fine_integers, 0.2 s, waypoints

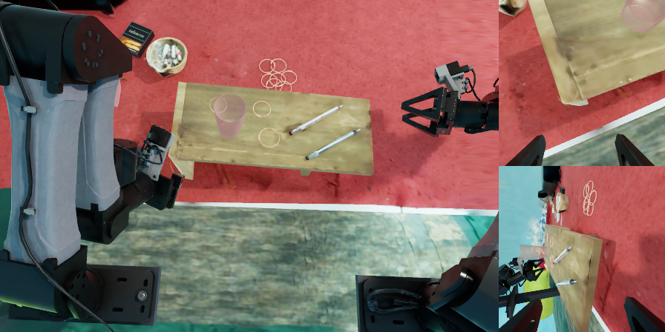R 393 -323 134, 22 90 -37, 8 -39 -92, 82. L 230 197 152, 53 -22 -82, -37 -93 1, 69. Camera 35 1 848, 29 3 -96, 4 -100 -2
39279,-32332,13426,-19553,670,-2658,8170,22970,19682,15232,28348,-5425,8894,6876

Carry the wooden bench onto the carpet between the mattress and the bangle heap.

39313,-31645,15140,-18981,1554,-2128,8240,23162,19612,15481,28302,-5499,9060,6904
